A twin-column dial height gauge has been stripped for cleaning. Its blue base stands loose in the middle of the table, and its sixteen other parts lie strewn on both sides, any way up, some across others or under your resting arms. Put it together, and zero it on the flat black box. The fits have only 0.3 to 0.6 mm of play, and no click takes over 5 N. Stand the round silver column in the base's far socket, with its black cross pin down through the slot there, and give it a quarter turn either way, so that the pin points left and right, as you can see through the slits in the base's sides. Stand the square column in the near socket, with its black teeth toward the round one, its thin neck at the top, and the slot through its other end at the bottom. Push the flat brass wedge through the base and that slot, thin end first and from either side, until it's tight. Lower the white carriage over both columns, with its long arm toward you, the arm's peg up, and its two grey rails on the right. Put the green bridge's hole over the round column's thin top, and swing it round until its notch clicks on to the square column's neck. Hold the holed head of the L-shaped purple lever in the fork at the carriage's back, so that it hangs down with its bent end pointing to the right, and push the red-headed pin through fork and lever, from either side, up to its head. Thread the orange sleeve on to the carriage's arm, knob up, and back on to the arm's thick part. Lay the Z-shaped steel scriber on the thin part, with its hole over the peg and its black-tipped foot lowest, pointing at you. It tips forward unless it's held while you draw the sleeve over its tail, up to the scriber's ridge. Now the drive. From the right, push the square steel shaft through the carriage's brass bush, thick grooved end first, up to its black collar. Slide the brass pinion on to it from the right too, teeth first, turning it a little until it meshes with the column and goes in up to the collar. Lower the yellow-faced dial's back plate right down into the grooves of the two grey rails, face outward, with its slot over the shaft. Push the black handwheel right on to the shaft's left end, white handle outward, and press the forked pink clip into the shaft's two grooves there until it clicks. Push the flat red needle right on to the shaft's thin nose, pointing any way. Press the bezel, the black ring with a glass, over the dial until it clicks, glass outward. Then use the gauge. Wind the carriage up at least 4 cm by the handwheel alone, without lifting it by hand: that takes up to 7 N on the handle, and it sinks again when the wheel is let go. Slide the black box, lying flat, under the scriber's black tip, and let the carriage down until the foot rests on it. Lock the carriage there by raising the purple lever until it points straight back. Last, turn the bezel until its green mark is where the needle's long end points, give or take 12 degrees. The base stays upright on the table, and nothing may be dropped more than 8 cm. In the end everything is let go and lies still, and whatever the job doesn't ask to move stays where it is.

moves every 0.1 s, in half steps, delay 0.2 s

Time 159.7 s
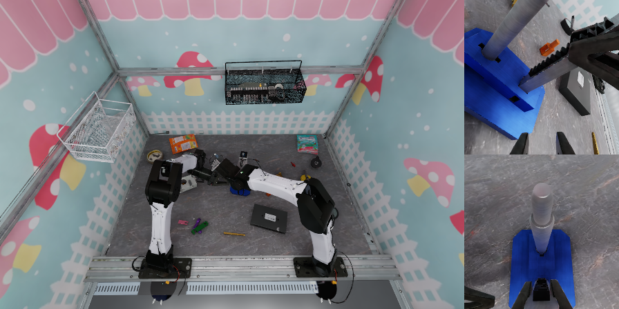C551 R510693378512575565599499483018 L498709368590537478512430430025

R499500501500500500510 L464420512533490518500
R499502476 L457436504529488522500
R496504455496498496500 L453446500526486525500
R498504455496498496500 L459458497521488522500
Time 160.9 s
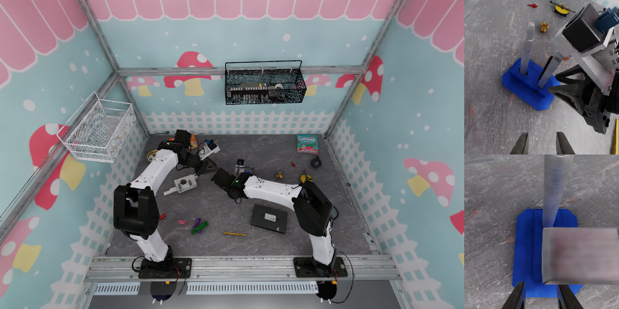C551 R507698371511576565599499485030 L483677369575564514536478409025

R510470488 L452456485531486521500
R507480490 L451458480531486521500
R504494496 L447456476533486524500
L443454474538488525500
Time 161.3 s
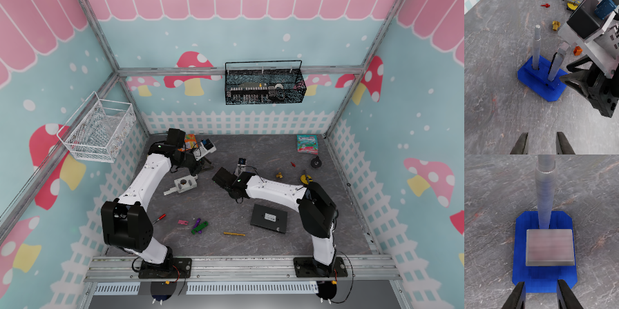C551 R508694369510575565599500484030 L478670367569568526542493409025

L441460467539490529500
L442468464540492531500
R497502503 L447480462537494534500
R497502503 L453490465534498533500
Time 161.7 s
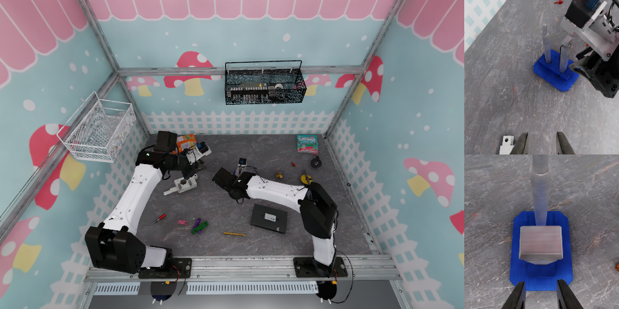C551 R509694369512575565599499484030 L471663362559570541545514412024

R496502501 L454500466532500533500
R497502503 L457506466529504533500
R497502503 L460516464527506535500
R496502501 L461518462526508536500
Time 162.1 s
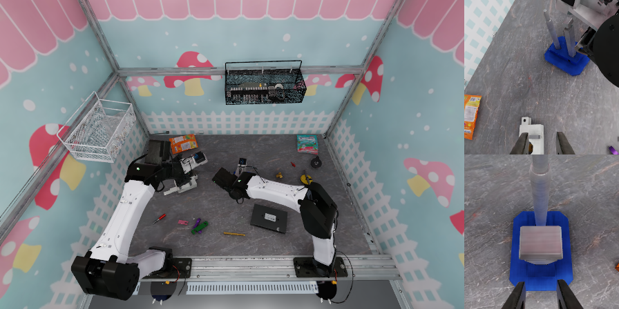C551 R509694369512575565599499484030 L465662355549571550540532414024

L466532458520512536504
L469540458515516536500
L477554458505522531500
L484562457496524528500
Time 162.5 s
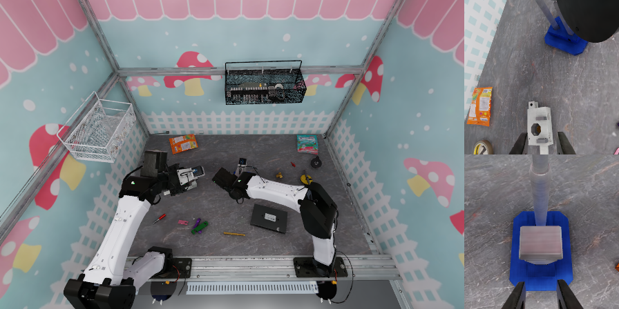C551 R509694369512575565599499484030 L460666349541574554529545416028

L489566453488526522500
L493566449485526519500
L496564443481526515500
L499562441477524511500
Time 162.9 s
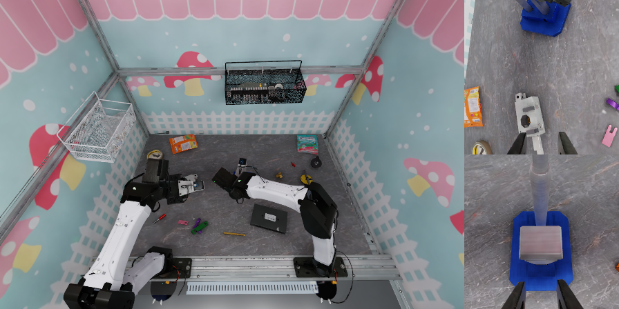C551 R509694369512575565599499484030 L458676342537582543512542410028

L510564441473522503500
L524570441470520498500
L544574453472518488500
L558572465478512482500
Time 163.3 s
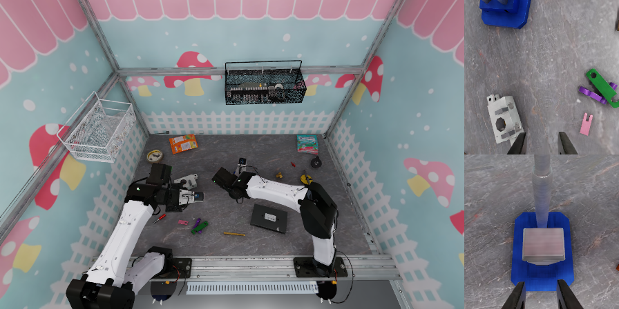C551 R508693369511575565599500484030 L459686333537589527501529404028

L556558480485508481500
L561552489489502477500
L564550495489498474500
L565550493491496473500
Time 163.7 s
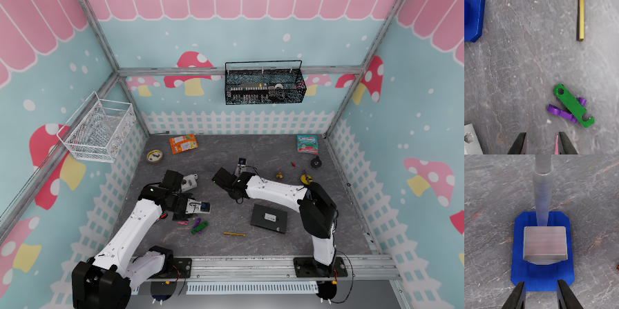C551 R508694369511575565599499484030 L466697327543590511493516401028

L567548486489496471500
L570546484489496471500
L567544481489496471500
L554528490494494476500
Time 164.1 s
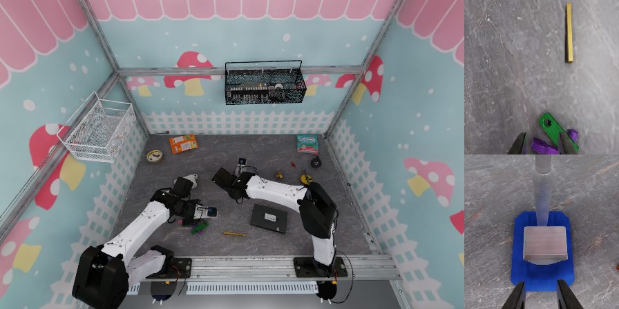C551 R508694369511575565599499484030 L475707322551586503493507401028

L544520491495494477500
L540512490495494480500
L536516483493496481500
L530516482493498484500
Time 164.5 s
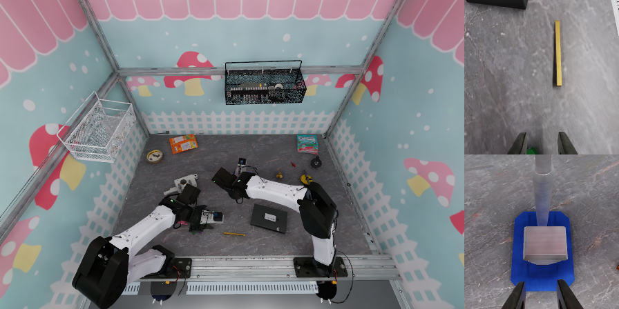C551 R508694369511575565599499484030 L482713319557582498493503400028

L526512487493498484500
L523508489495498486500
L521508491496498487500
L520506489497498489500
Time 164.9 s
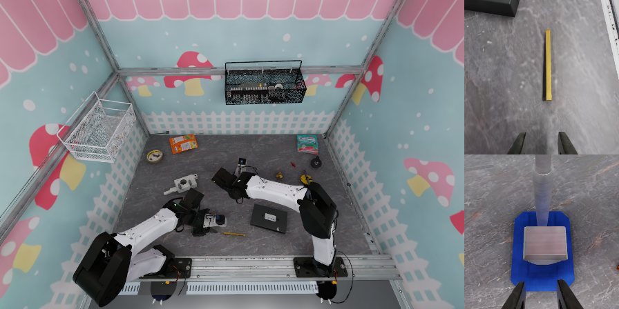C551 R508694369511575565599499484030 L485716316560580495493499400028

L517508489497498489500
L517508489497498489500
L513504493496498490500
L510500496497498491500
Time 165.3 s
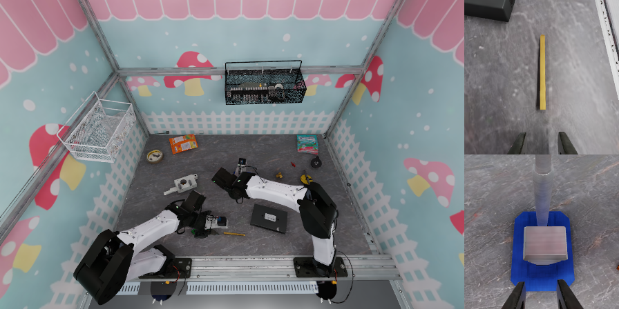C551 R508694369511575565599499484030 L487717314562578493493497400028

L507498499500498492500
L507496499500498492500
L507498499502498493500
L506498497500498494500
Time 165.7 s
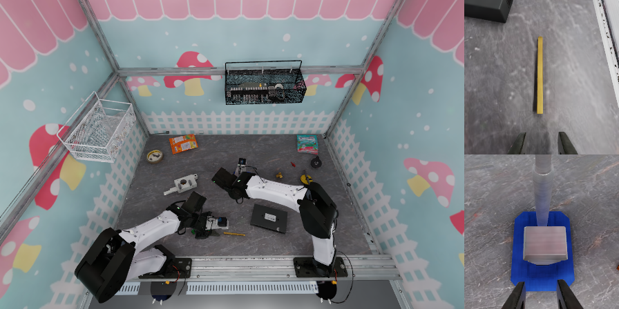C551 R508694369511575565599499484030 L488718314563578492493496400028

L504498499
L503494500
L503496500
hold
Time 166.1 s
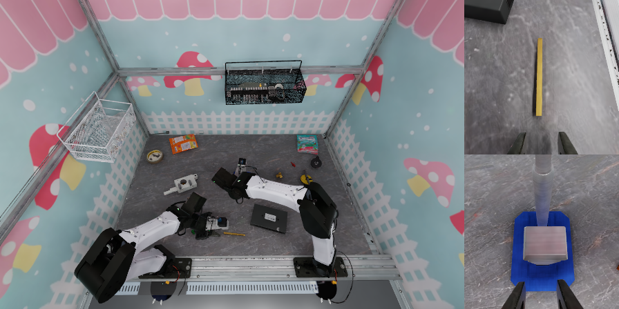C551 R508694369511575565599499484030 L488718313564576493493496400028

hold
hold
hold
L507510502
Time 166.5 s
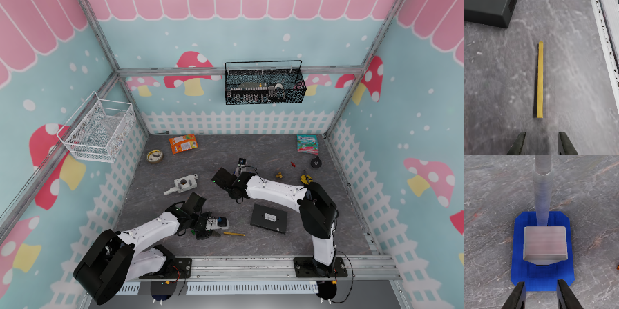C551 R508694369511575565599499484030 L489717313565576493494497400028

L516518502
L518524505
L515522507
L514518512
L514516512
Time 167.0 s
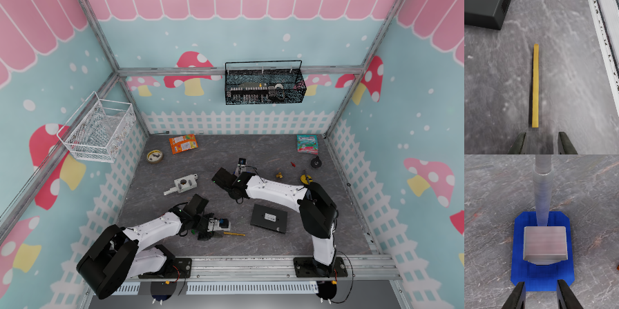C551 R508694369511575565599499484030 L491720312565575491492495400028

L510518510
L510520510503496503500
L508520512503496503500
L504516510504496504500
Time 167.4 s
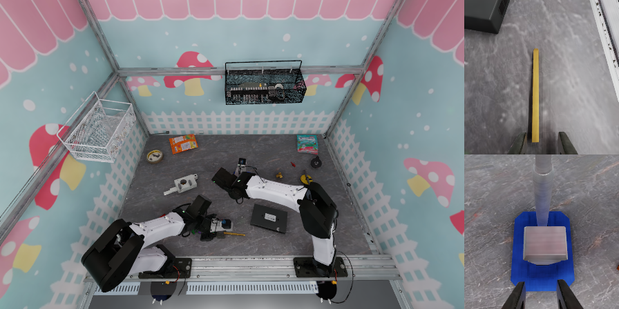C551 R508694369511575565599499484030 L493721312566575491491495400028

L500510511504496504500
L497506511504496504500
L497506511504496504500
L495506510504496504500
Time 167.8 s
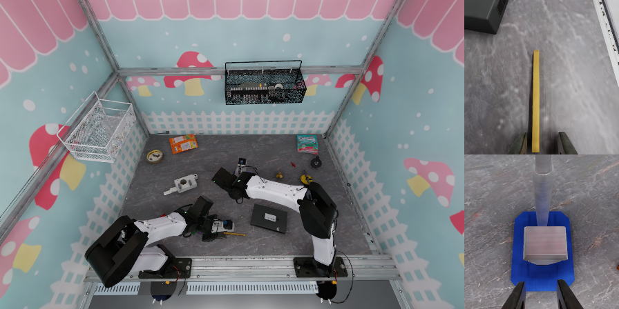C551 R508694369511575565599499484030 L494723312566574491492495400028

L495506510504496504500
L496506507
L497506506
L499504501
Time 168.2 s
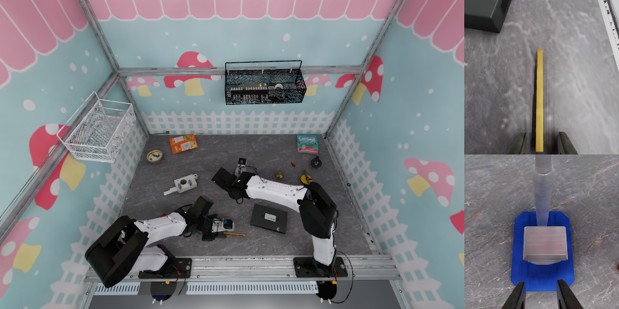C551 R508694369511575565599499484030 L494723313565575493493497400028

hold
hold
hold
L501500499499500499472
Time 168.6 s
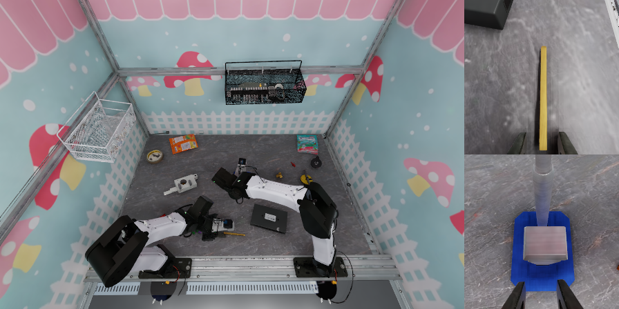C551 R508694369511575565599499484030 L494723314565576494494497400028

L501500499499500499472
L501500499499502499489
hold
hold
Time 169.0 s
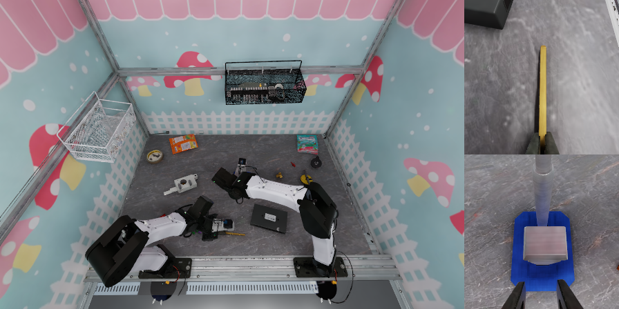C551 R508694369511575565599499484030 L494723314565576494494497400005

hold
hold
hold
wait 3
R502498479493500507500 L499476499
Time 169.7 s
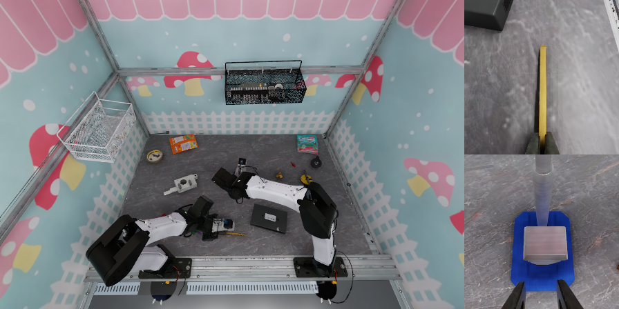C551 R508694369511575565599499484030 L494723314565575493493497400005

R504498455487502515500 L499450499
R506500431480502525500 L484440509500490506496
R515500414474504530500 L474434525503480506496
R518510409469506535500 L455456537503468511496
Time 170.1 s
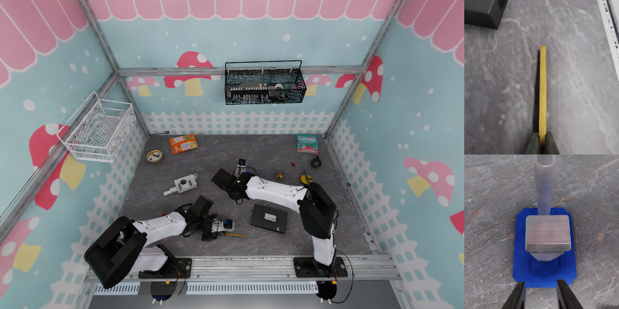C551 R508695365509577563599502484030 L494720313564576491493495400005

R517526410465508536500 L441476542500460517496
R513532430471506527500 L452488534500466514496
R507552455477506522500 L455484540503466511496
R502564476485506519500 L453476547507466510496
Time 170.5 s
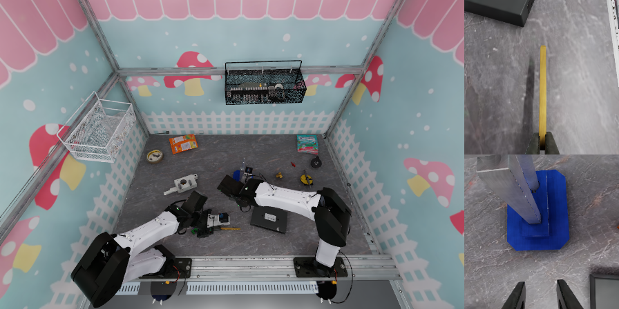C551 R512699353500586551597512480030 L486715316560580500507494400005

R503566486490504518500 L453472552511464509496
R502542493493504515500 L449462562517462509496
R494518500495504513500 L443456568521462508496
R494502503498502510500 L449458565521466508496
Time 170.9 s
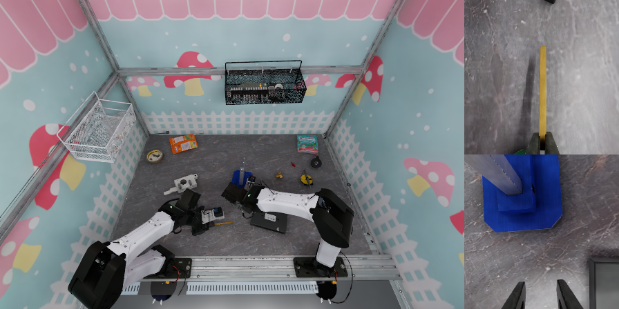C551 R513708349496589546596516478030 L479714321555583509522496403005

R500502500498502507500 L451450568525470506496
R504504499 L451446571528472506496
R507506499 L457446568528476506496
R509504497 L458438572535480505496
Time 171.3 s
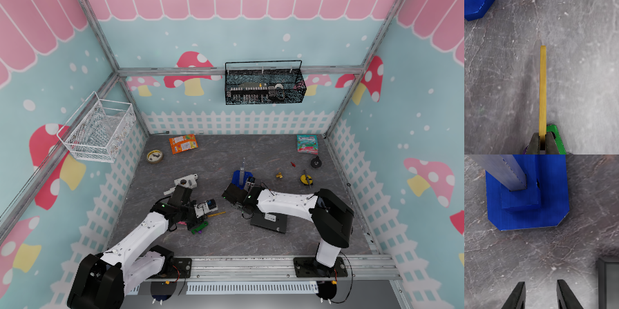C551 R511708350493588546596519478030 L471710329550584523538503407005

R507500499 L460432574539484507496
R503496500 L460434571538484505496
R500494500 L463422577542488507496
R500492500 L462414582548490507496
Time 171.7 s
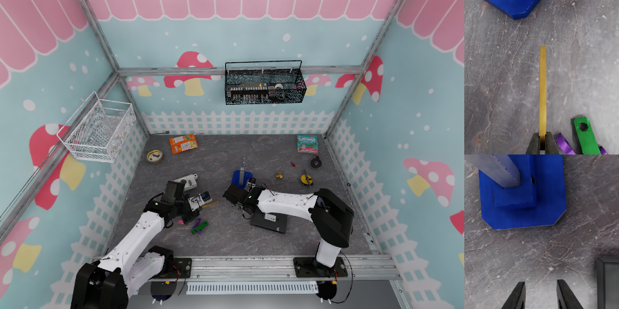C551 R512710350493589545595519477030 L466705336546582534545512412005

R501492501 L465416580546492508496
R501494501 L465410580549494508496
L464404581551496510496
L464402581552496511496
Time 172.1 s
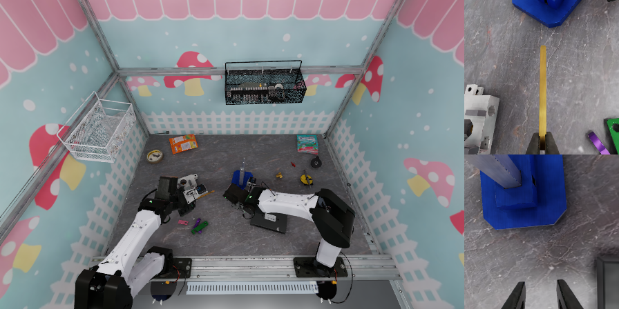C551 R512709350492589545595520477030 L461697345542577548548526416005

L469402590546502514496
L473406594541510517496
L476412591536512515496
L488430586527520513496
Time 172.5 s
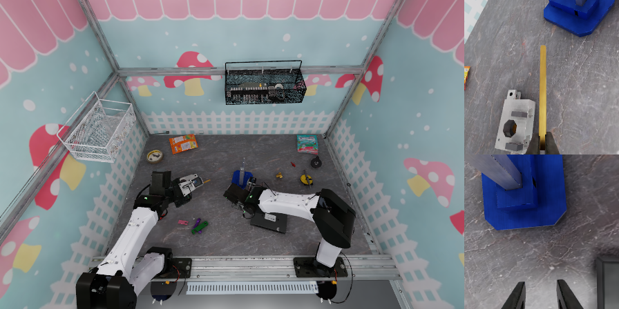C551 R512709350492589545595520477030 L456688355538571559545541421005

L502446578519528512496
L512466574510530507496
L515484560503530506496
L521496546499530501496
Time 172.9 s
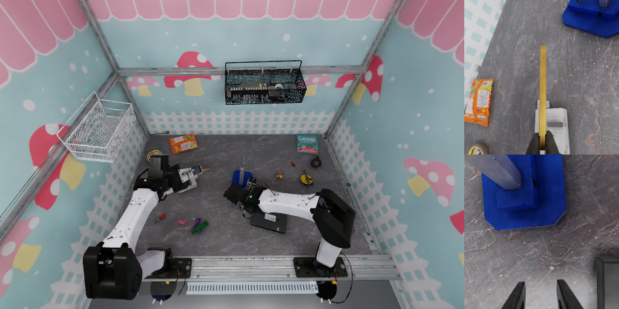C551 R512709350492589545595520477030 L455683368540571557534547418005

L526498539496530498496
L527504535494528497496
L527508532493526496496
L530514526492526494496
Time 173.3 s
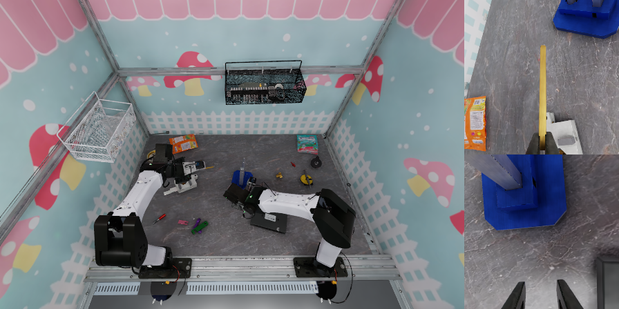C551 R512709350492589545595520477030 L459687374547576546521541411005

L533516524490526493496
L536520521486526491496
L538522519485526490496
L545532515482528487496
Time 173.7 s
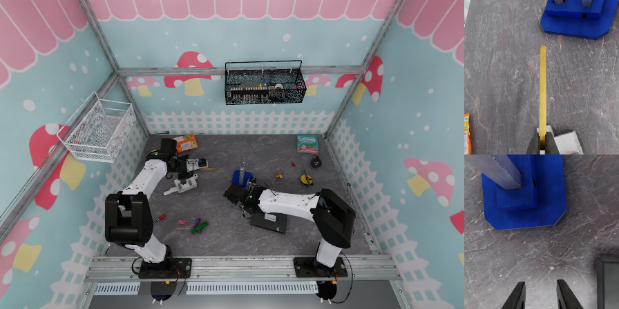C551 R512709350492589545595520477030 L462694378553578533512531406005

L548540510479530484496
L554550504475532482496
L558554500472532479496
L545534496481524482496
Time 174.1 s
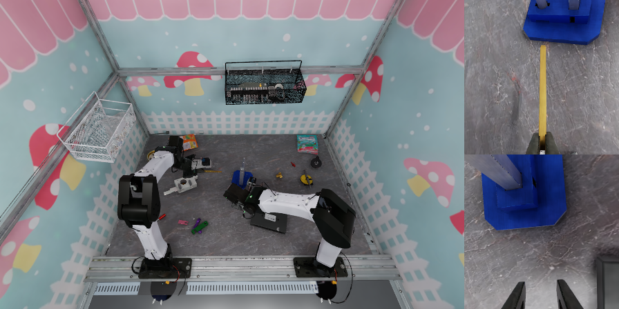C551 R512709350492589545595520477030 L468703381560579514500518402005

L546532490479522481496
L543526487479520481496
L540522493481518482496
L537526487482514484496
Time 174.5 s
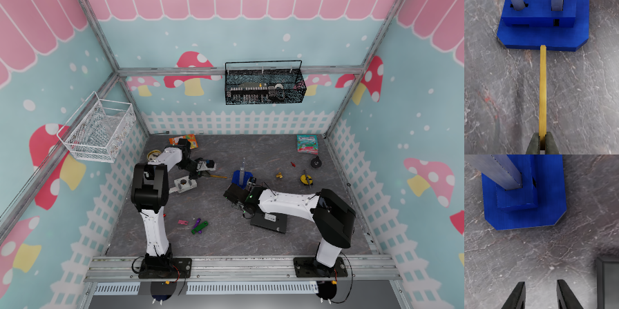C551 R512709350492589545595520477030 L474712381566575498489507401005

L534518484485510487496
L533510488489508488496
L531506492492506488496
L528502495495504491496
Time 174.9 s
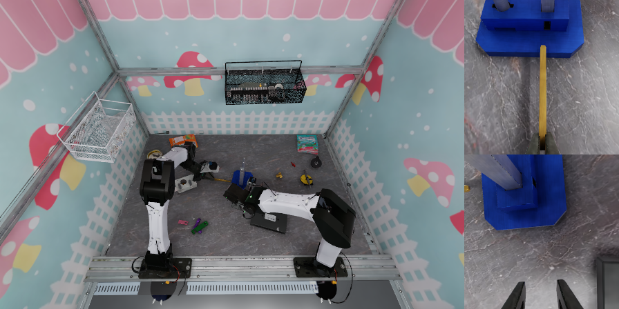C551 R512709350492589545595520477030 L478718379568572488484499401005

L524500496496502493496
L524498499497500494496
L524500499499500493496
L524504499497498494496
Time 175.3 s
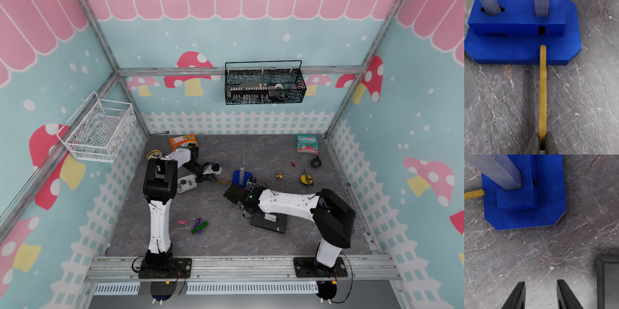C551 R512709350492589545595520477030 L481720378569570484481497402005

L521504496496498496496
L516504496495496494496
L511504495493496496496
L507504493493496496496
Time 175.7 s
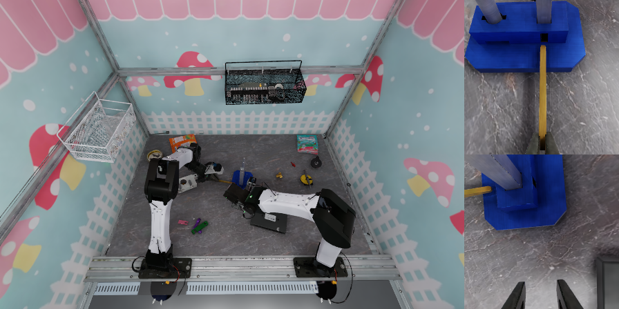C551 R512709350492589545595520477030 L484720378570570485480500402005

L507502493493498496496
L507502493493498496496
L506500495494498497496
L504500496
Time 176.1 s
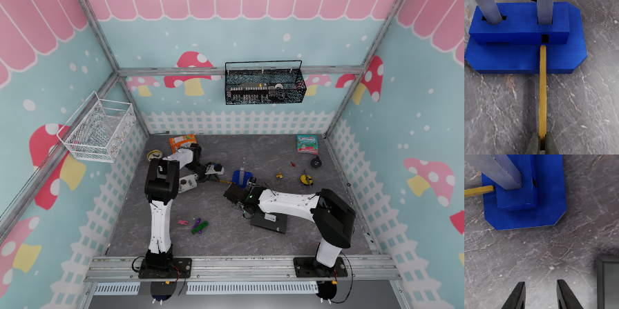C551 R512709350492589545595520477030 L484720378571569485481499402005

L504500496
hold
hold
hold
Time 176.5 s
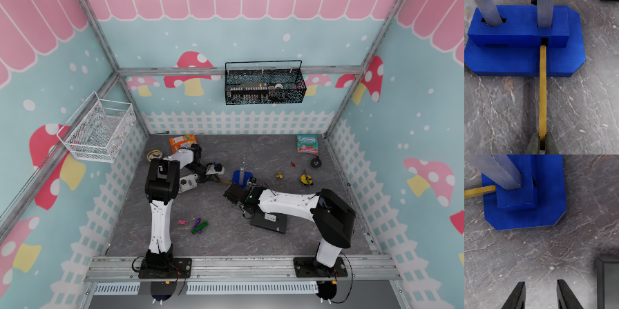C551 R512709350492589545595520477030 L485721378571568484481497402005

hold
L500500500500502503496
L503500500
L506498500
L506498500
L504498502
L503498503
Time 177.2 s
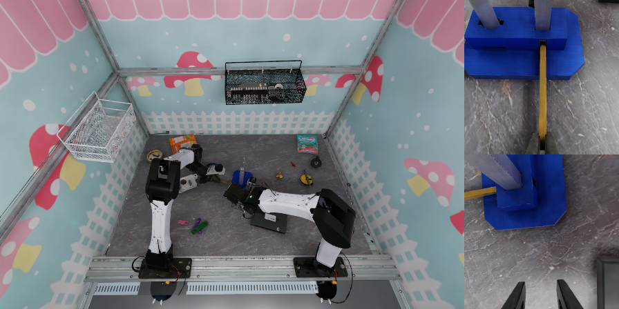C551 R512709350492589545595520477030 L486721377571568483480496402005

L503498503
L501498504
L501498504
L501498504
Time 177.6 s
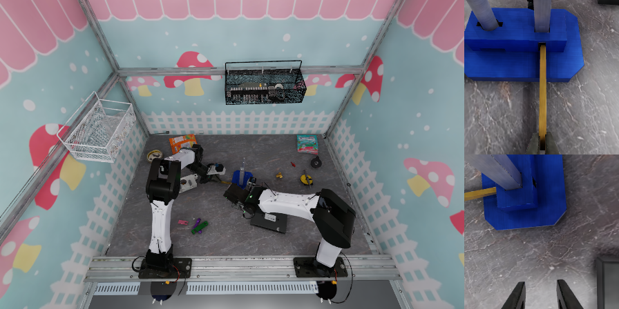C551 R512709350492589545595520477030 L486721377571568483481496402005

L501498504
L501498504
L501498504
hold
L497500503
L494502503
L494502500
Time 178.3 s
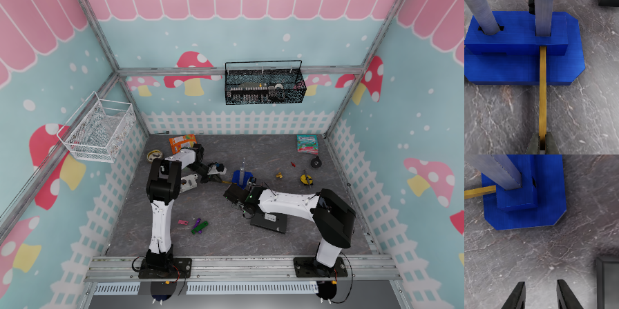C551 R512709350492589545595520477030 L487720377571569483480497402005

L494502500
L496502501
hold
hold
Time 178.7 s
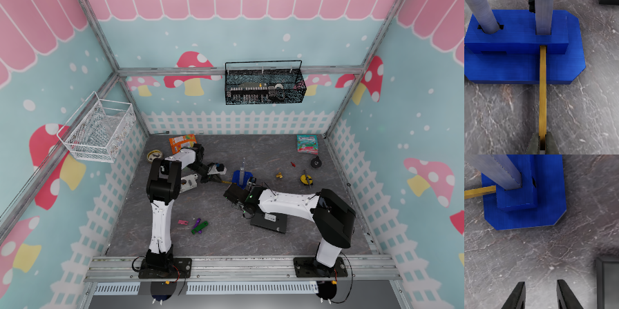C551 R512709350492589545595520477030 L487720377570569483480496402005

L501500499
L504500499
L506500500
L506500500
L504500502
hold
hold
L504500502
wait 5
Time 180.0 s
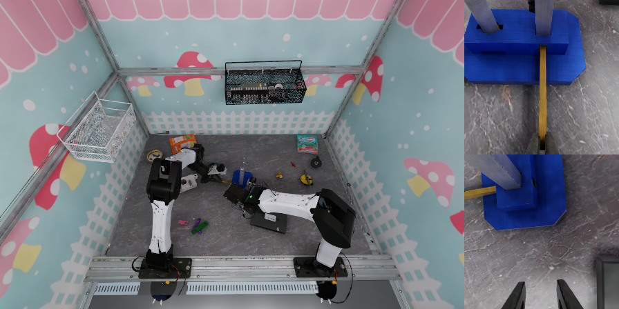C551 R512709350492589545595520477030 L487720377570569483480496402005

hold
L507500499499500501496
L516502496497500500496
L526500495
L531500492
L533500494
L534500492
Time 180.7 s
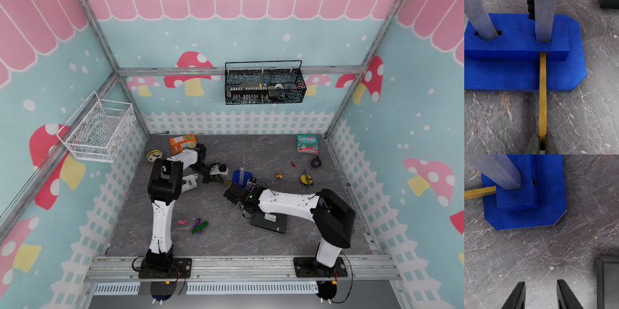C551 R512709350492589545595520477030 L490720377570569482480495402005

L523500495
L520500495
L514500495
L517500495
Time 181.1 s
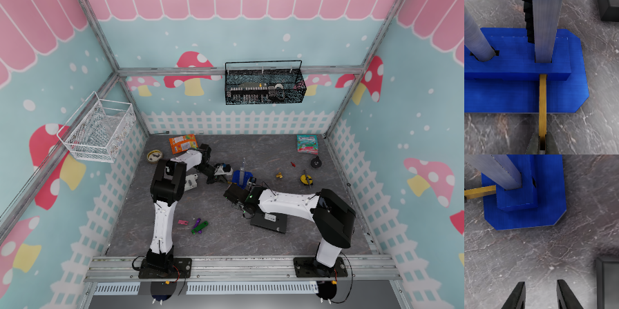C551 R512709350492589545595520477030 L495720376571568481480494402005

L513500496
L513500496
L513502496
L516502496
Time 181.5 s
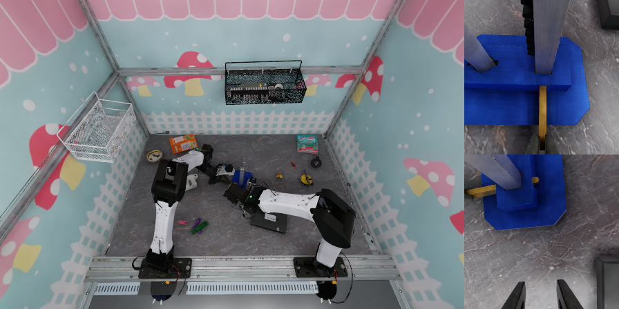C551 R512709350492589545595520477030 L498720375571567481480493402005

L520500495504500504496
L518500496504500504496
L518502496504500504496
L517502495506502503496
